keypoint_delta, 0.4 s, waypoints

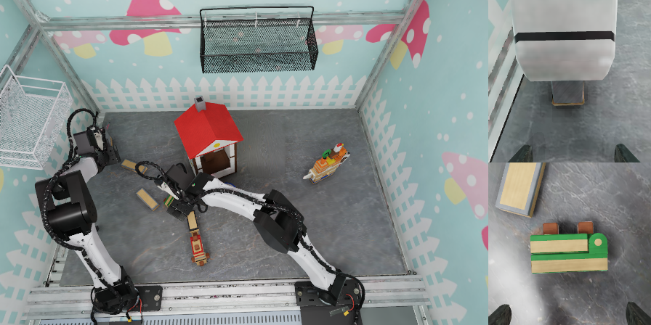R -197 936 396, -37 90 22, 44 -3 90, 91. L -505 949 590, -17 77 62, 95 -2 30, 63. Camera 986, 1 86 51, 100 -2 0

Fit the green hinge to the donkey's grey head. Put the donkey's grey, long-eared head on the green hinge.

R495497506486491492487498502 L497489504501492510491490509
